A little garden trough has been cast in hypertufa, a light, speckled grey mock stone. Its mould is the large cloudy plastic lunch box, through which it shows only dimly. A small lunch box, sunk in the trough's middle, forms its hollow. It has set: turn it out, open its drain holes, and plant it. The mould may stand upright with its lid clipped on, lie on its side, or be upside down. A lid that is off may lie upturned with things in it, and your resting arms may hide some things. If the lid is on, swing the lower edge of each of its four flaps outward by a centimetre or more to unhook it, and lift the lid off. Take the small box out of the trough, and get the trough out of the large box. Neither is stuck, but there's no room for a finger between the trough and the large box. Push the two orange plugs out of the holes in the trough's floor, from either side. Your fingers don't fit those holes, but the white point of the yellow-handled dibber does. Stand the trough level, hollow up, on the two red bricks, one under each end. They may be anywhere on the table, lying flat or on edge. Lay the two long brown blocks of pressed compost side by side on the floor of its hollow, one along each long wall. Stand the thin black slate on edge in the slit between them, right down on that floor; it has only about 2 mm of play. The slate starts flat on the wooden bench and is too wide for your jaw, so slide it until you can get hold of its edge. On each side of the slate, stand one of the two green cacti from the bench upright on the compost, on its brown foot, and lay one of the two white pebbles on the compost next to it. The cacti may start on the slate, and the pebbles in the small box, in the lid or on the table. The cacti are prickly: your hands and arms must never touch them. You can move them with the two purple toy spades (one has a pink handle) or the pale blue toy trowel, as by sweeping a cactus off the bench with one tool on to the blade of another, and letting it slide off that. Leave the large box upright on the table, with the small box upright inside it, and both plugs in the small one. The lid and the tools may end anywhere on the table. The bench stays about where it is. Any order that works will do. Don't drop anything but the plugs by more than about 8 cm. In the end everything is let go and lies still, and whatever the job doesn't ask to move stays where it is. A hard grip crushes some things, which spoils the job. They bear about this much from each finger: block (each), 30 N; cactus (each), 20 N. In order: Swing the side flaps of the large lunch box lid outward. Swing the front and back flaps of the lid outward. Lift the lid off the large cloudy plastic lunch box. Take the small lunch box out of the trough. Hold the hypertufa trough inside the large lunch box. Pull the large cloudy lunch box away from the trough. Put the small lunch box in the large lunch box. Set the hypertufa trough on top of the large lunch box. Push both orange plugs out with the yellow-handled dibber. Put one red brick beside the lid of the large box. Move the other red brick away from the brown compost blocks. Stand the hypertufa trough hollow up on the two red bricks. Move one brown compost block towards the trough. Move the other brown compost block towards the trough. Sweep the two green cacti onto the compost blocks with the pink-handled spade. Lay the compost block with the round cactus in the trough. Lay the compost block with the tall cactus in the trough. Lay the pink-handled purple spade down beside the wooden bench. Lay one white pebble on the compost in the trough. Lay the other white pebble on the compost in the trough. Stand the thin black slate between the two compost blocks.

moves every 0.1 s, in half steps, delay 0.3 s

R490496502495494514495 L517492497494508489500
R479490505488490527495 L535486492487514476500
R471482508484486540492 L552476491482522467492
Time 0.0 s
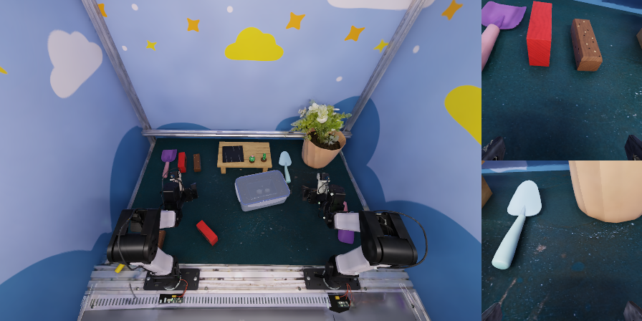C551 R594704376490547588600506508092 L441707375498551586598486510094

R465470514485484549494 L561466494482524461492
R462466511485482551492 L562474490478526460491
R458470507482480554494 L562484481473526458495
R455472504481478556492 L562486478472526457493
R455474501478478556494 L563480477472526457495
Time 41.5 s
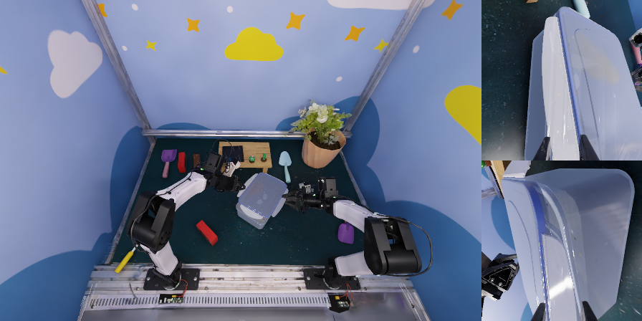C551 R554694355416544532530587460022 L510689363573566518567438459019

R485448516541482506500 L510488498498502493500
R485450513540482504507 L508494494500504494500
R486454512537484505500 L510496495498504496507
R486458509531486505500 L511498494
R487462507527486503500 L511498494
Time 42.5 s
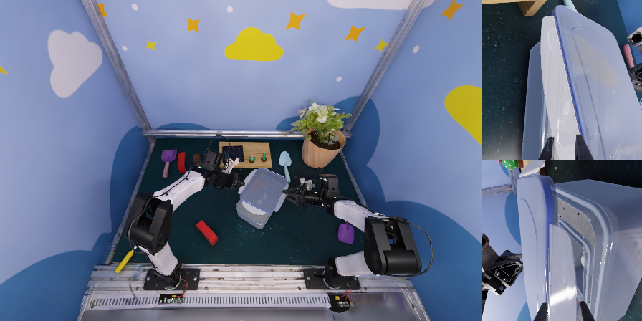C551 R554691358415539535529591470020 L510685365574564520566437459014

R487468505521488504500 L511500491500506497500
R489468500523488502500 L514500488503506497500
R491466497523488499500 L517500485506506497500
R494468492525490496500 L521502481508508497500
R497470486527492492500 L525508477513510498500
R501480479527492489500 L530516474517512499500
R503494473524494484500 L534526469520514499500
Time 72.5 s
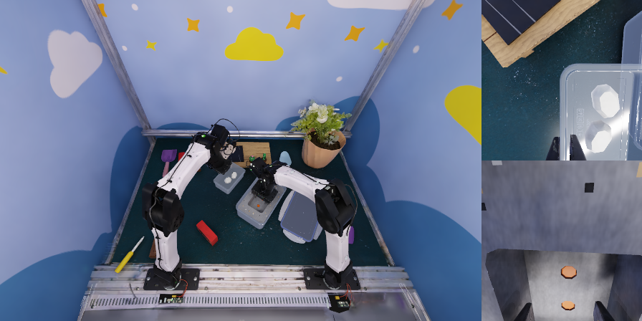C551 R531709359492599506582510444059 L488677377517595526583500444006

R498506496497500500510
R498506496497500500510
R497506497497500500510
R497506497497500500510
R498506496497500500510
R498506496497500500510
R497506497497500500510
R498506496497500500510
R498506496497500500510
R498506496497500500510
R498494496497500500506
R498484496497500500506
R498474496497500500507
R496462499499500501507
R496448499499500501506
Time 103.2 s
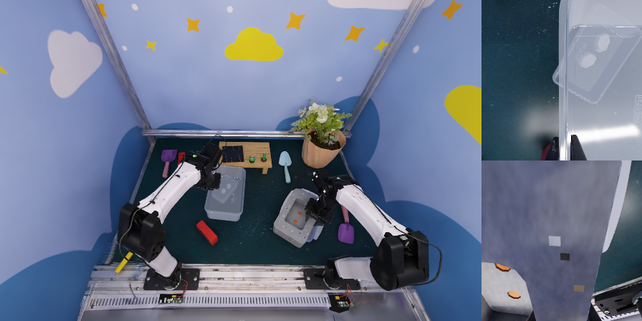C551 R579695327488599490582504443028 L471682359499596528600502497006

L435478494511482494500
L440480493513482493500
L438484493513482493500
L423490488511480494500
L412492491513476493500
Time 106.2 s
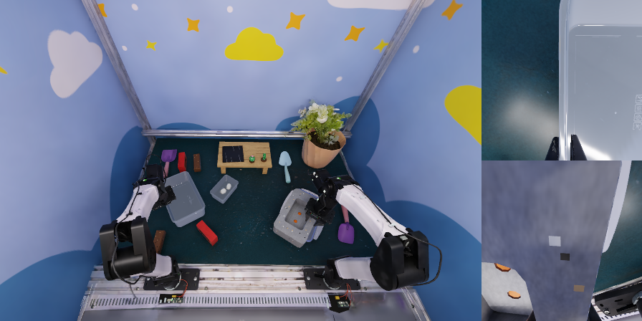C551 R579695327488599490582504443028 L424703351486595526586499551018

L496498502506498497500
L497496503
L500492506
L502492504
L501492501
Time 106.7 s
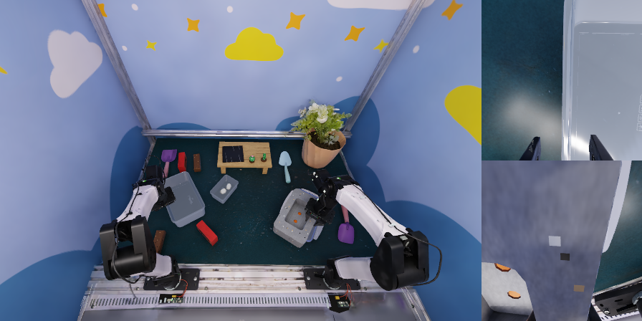C551 R579695327488599490582504443028 L423704351487596526585498552036

L501494501
hold
hold
hold
R472506512 L500476500
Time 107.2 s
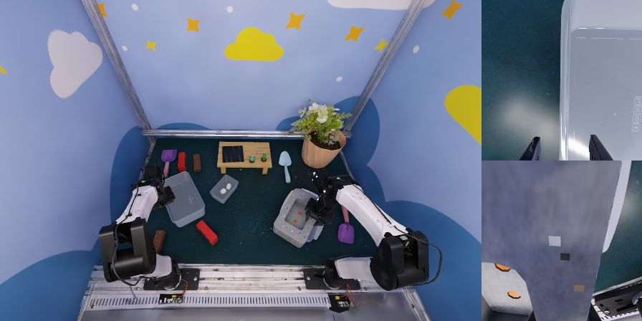C551 R579695327488599490582504443028 L423703351487595529585496552036

R446510523 L501448499
R429514532501500501490 L501430501
R421514544503504503490 L507412510503510503500
R417508554506508505490 L514412505499520501500
R417506554507510507490 L520422499496526502500
R412508552506510508490 L534426505494532500500
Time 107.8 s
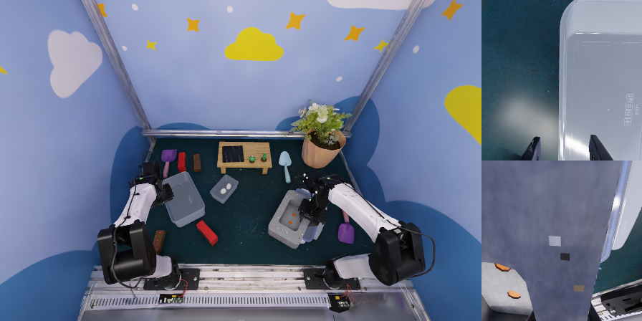C551 R570698329490599488585502447028 L423693353486594531586496551036

R410510550506508508490 L550432508494538500500
R412508547503508508490 L554436512494538500500
R411508548503508508490 L563450521493540502500
R410508550505508510490 L567464525490540502500
R415510547506506508490 L569474526490538502500
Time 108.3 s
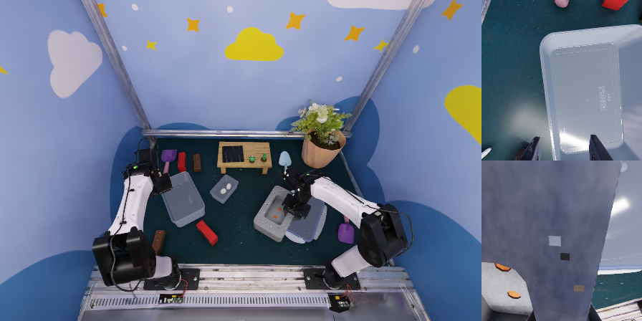C551 R556700335489599490584504446028 L428678356490593535593496536036

R428512539504506507490 L573482530493536502495
R442516533503506506490 L575488534493536502495
R453516530503506506490 L575494537496534502500
R465518522503504506490 L575504540496536502500
R474520519503504506490 L578510540497536503500
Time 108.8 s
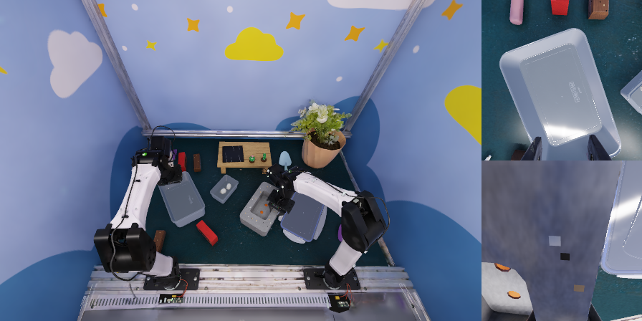C551 R543703341487599491583506445028 L442672362497594535599498514032

R478520518503502506490 L575512543497536503500
R482520513503502506490 L575520546499536501500
R483522509 L575526549501536501500
R487520505 L571528547503536500500
R489520503 L572536549504538501500
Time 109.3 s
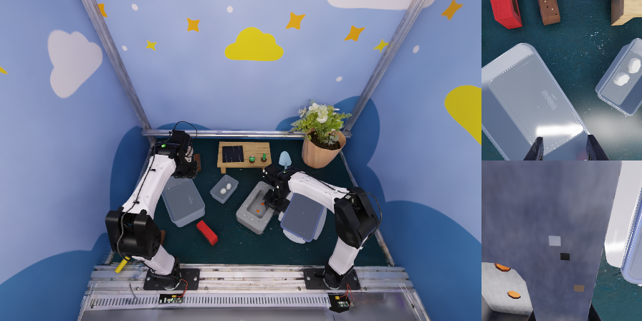C551 R540706343486599492583508444028 L456674369504595532600499492032

R489522503 L572542552506540500500
R489522503 L568544550506538500500
R489520503 L565554547506538500500
R490518502 L558558543507538498500
R490514502 L554558539507536498500
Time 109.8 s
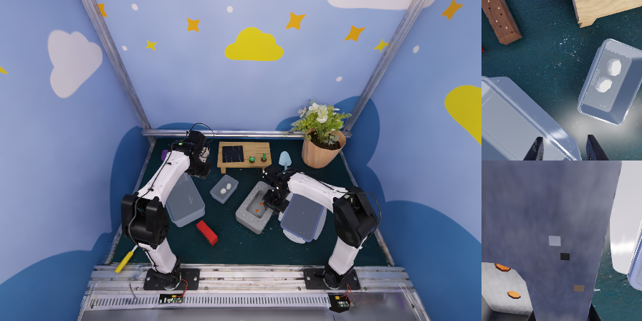C551 R540707343485599493583508444028 L468682375510595530596500471032

R490514502 L543552527503530500500
R490512502 L536550520501524501500
R490512502 L529546513500520500500
R492512500 L524546509500516500500
R494508500 L522546509499514499500
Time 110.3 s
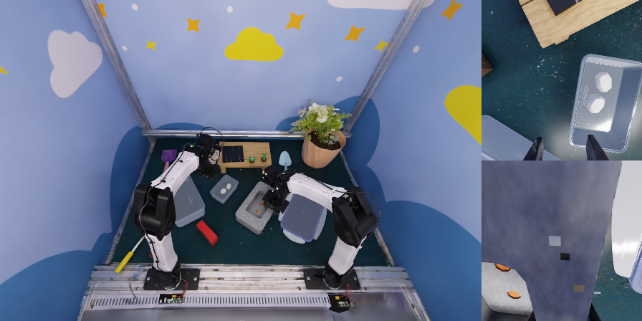C551 R540708344485599493582509444028 L475691381515594531589501455032

R497502500 L520542508499514499500
L521538506499512499500
L520536505499512499500
L520536505497512500500
L521538504497512500500
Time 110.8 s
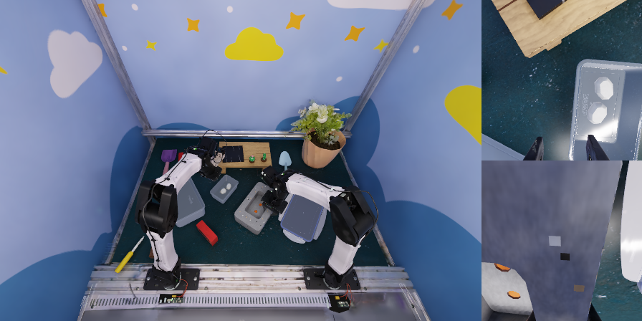C551 R539710344484598492582509444028 L477696382517594531586501449032

R500500500500500500521 L520532502497510500500
R500500500500500500521 L517526499497508500500
R500500500500500500518 L514522500497506500500
R507502498 L514522500497506500500
R508502497 L513522498496506499500
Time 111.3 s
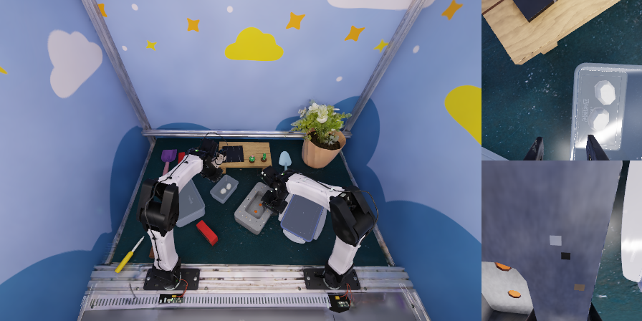C551 R538709344482598493582510444048 L478698383517593531585502447032

R508502497 L513522498494506500500
R507502498 L511518497494504500500
R506502500 L507510498
R504500498 L503500500
R504500498 L501496501
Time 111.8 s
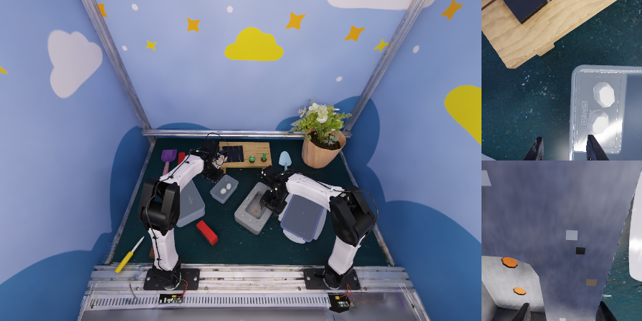C551 R538709344482598493582511444048 L479701383518594529584501445032

R504500498 L500496503
L499496501
L499496501
L500496503
L499496501
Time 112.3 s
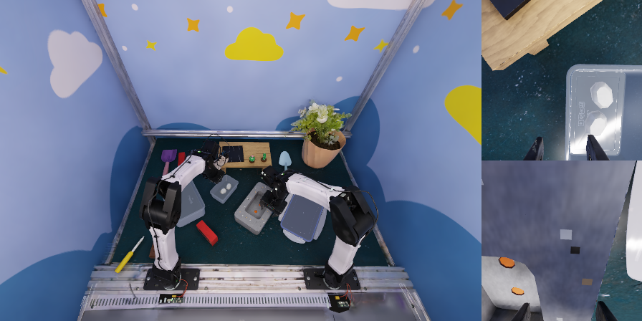C551 R538709344483598492582510444048 L479702382518594528583501445032

L499496501
L499496501
L499496501
L499496501
hold
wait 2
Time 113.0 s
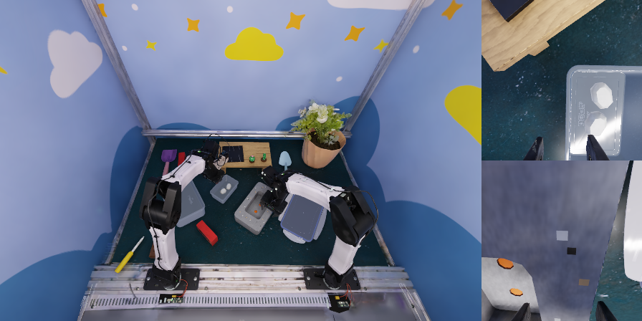C551 R538709344483598492582510444048 L480701383518594529583501445032

hold
R503470503 L503522500
R506440503 L506544500
R506442503 L506546500
R530444500508492497500 L504558496
R551450498515482492500 L506560497
R577454503522472488500 L506546500
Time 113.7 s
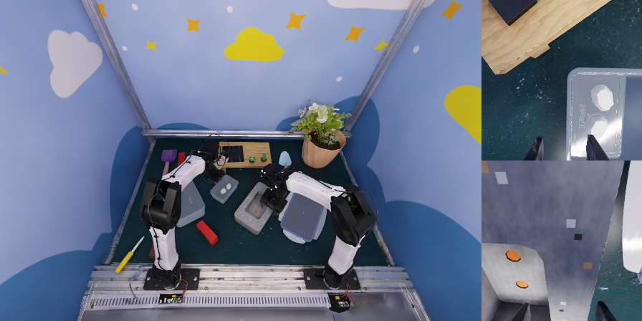C551 R537704345483598493582510444048 L480703383518594529583501445032

R594460511528468488500 L506534500
R577482506519474488500 L506520500
R578488505519470485500 L504516496
R578490507522466485500 L504518493
R564494505519472488500 L503518491
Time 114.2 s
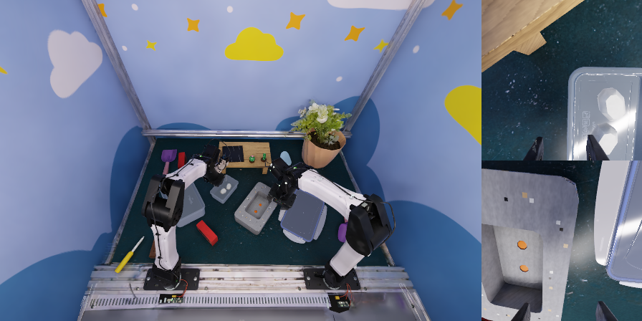C551 R549694346487599504588514455048 L480709383518594529583501445032

R570484513524472489500 L501514493499500501495
R573480519529466489500 L500510497500500500495
R560490515522472491500 L500506500500500500490
R566484518527470489500 L500504500500500500490
R569482521529466489500 L500502500500500500490
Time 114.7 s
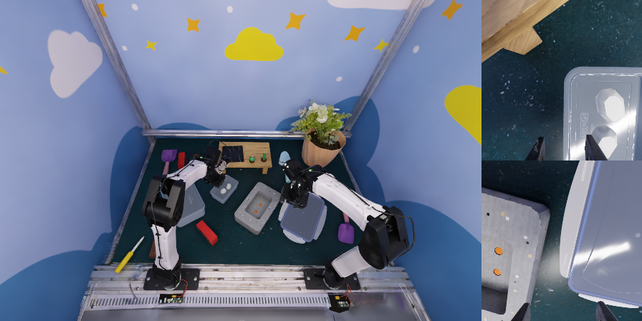C551 R560692347492599514595512471048 L480711383519594529583501444027

R556490517522472491500 L499500499500500500491
R563484521527470489500 L499500499500500500492
R566480523529464489500 L499500499500500500494
R553490517522470491500 L499500499500500500495
R552484518525470491500 L499500499500500500495
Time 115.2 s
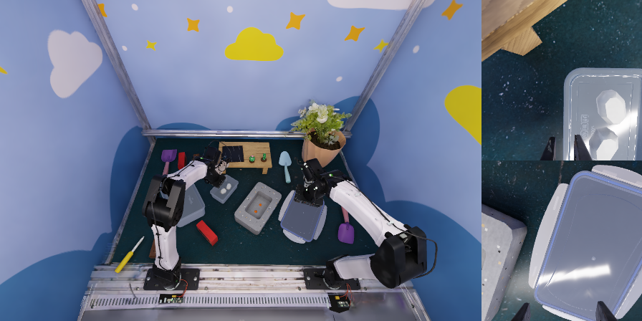C551 R573687349494596526599510486048 L480711383519594529583501444008

R542486520524466492500 L499500499500500500495
R546488518524468492500 L499500499500500500495
R530490517520476497500 L499500499500500500505
R517490516518476498500
R516494515517478499500
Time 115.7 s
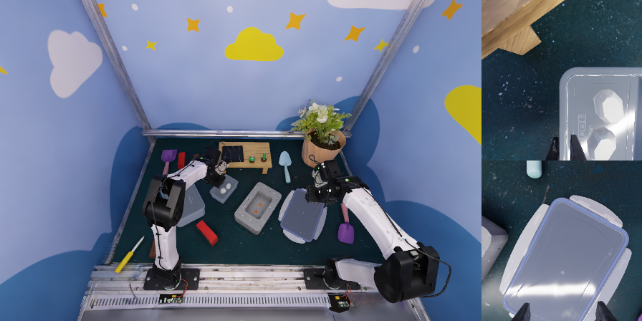C551 R586684350496593537600504500048 L480711383519594529583501444006

R519494515514480500500
R516494512514482500500
R512492514514482500500
R510494512516484501500
R510494512514484502500
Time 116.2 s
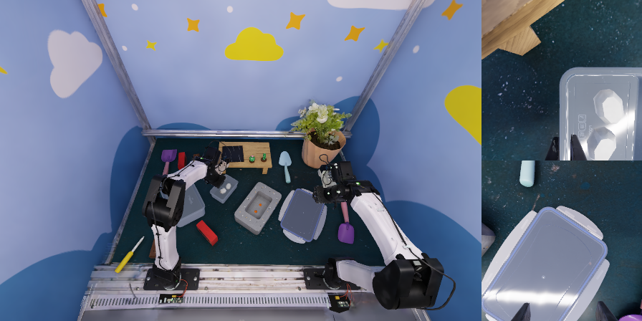C551 R591683351495590542600500510048 L481711383519594529583500444006

R510494512514486502500
R505494513511488502500
R499498513511490502500
R495498511509492503500
R496500510509494503500
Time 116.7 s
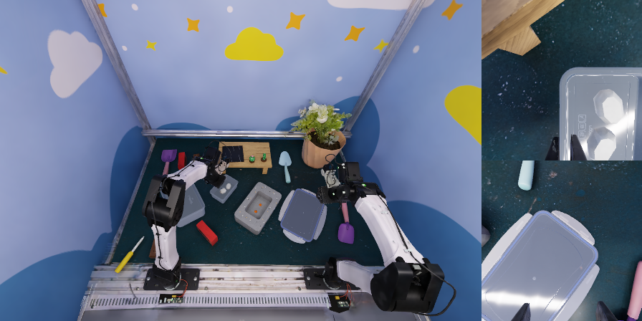C551 R594681352494589546599499516048 L481711383519594529583500444006

R496500510509494503500
R496500510507494504500
R497498509507496504500
R499498507506498503500
R497498503
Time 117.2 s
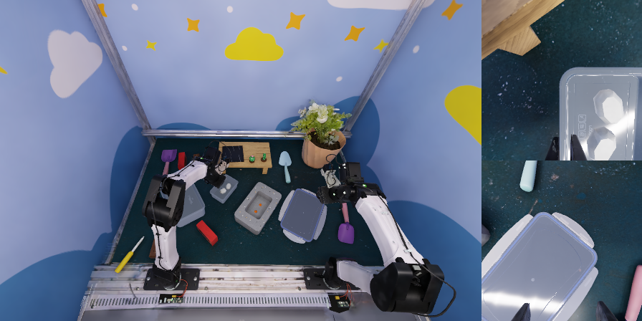C551 R594682352493588547598499518048 L481711383519594529583500444006

hold
hold
hold
hold
L497464500
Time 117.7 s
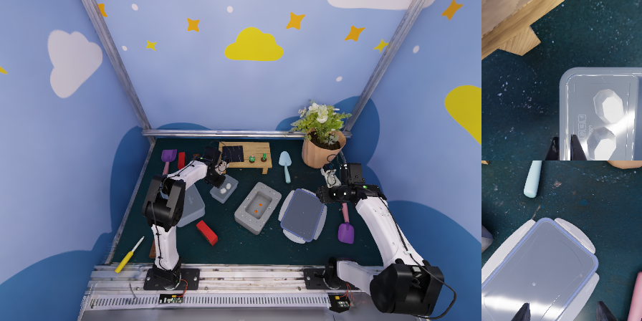C551 R593681354491586550598499519048 L481711383519594529583500444006

L496428499
L491390492499490501500
L487360491503480500500
L470342483507466498500
L455342472506456497500
L434356462504448496500
L419372457501444496500
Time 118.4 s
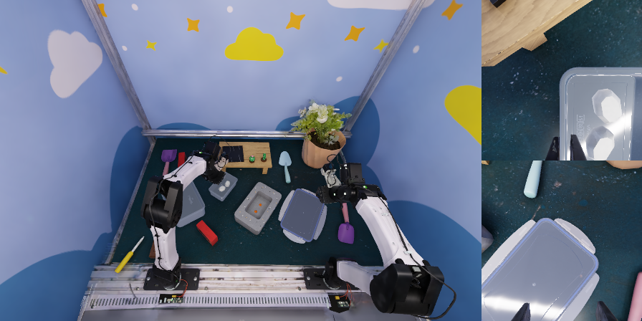C551 R593681353491586549598499519048 L479698382516594529587500450006

L398388454500440497500
L390396454501440499500
L395410457503446497500
L404422459504452498500
L415434464506460497500
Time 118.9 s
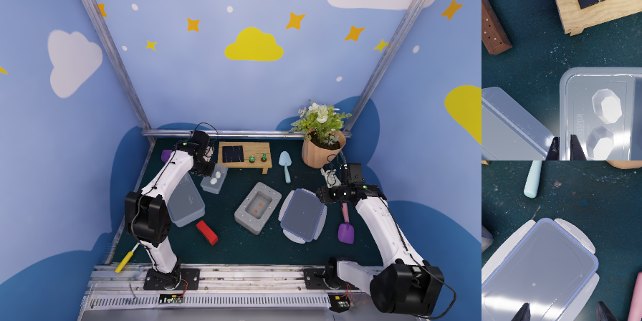C551 R593681353491586549598499519048 L465678375508594532598498480006

L416446467507462498500
L414454466507462498500
L417462466507464498500
L420486463504462498500
L424506464503462500500
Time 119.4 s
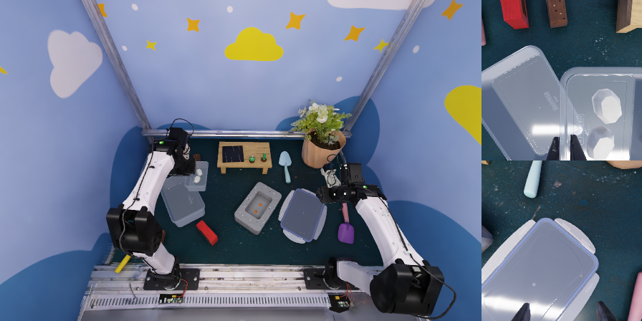C551 R593681353491586549598499519048 L448671369501594534600497507006

L433512470506464500500
L444524483508464500500
L457532493513464501500
L465536500514464502500
L475532506514470502500
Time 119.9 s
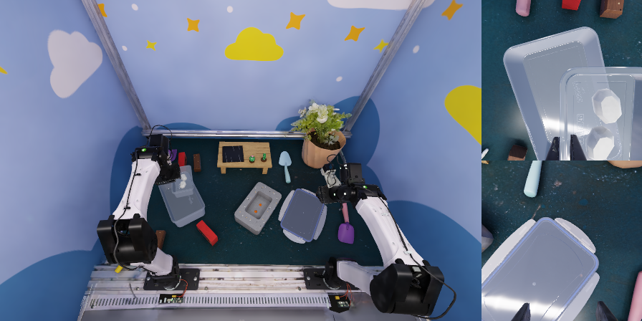C551 R593681353491587549598499519048 L434676361494596529595496530006

L481518515517476502500
L486506517519480504500
L489500517517484505500
L492494517517488505500
L492490517514490505500
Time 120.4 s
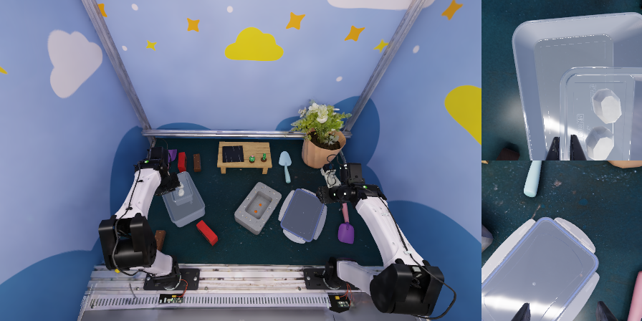C551 R593681353491587549598499519048 L432689358491596526589496545006

L493488516513492504500
L495488514513492504500
L498492511511494502500
L497496509510494504500
L498488511510496504500
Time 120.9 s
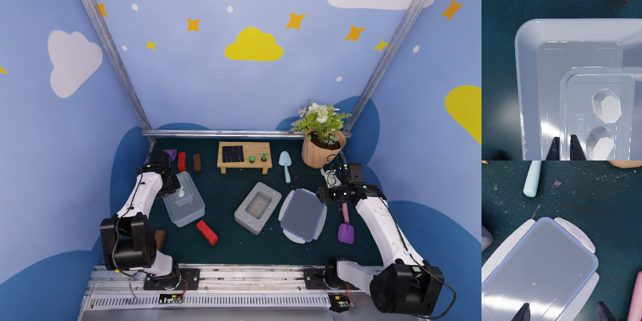C551 R593681353491587549598499519048 L431693359489595528586495550006

L496480513510496504500
L496476513510498504500
L496476513510498504500
L496476510510498504500
L496476510509498505500
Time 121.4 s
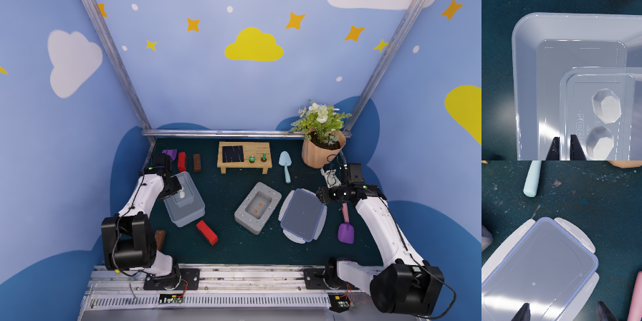C551 R593681353491587549598499519048 L431695359488595528585495552006

L497478509507500504500
L497482509506500503500
L497486509
L499488507
L499490507
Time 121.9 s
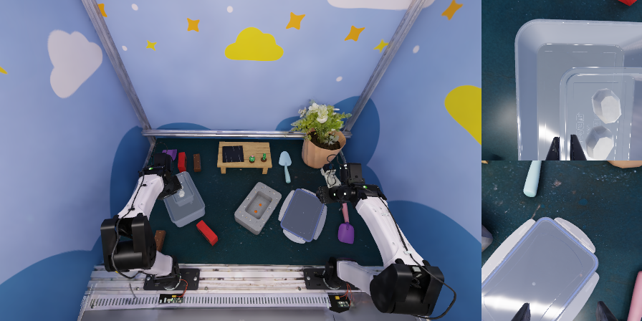C551 R593681353491587549598499519048 L431694359486594530585495552006

L499492504
L500496503
hold
hold
hold
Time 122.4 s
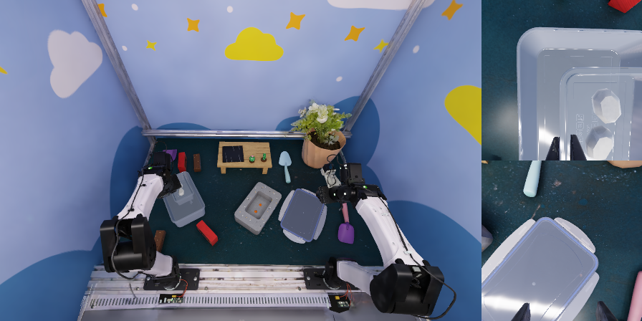C551 R593681353491587549598499519048 L430692360486594532585495552006

hold
L503522497
L504544496
L505564494500500497500
L505574491
L504556496
L506548503
L506546503
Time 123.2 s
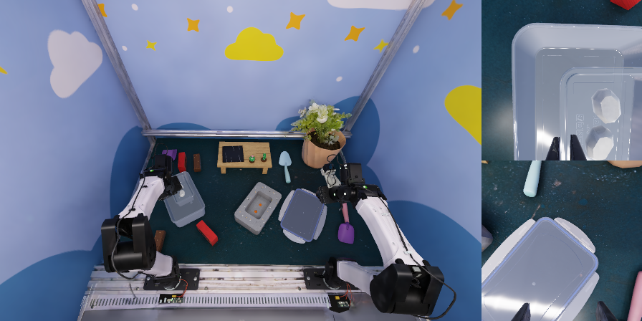C551 R593681353491587549598499519048 L431698359486594532585495552006

L507552498
L508552494496500496500
L507550493
L507546493
L507546493
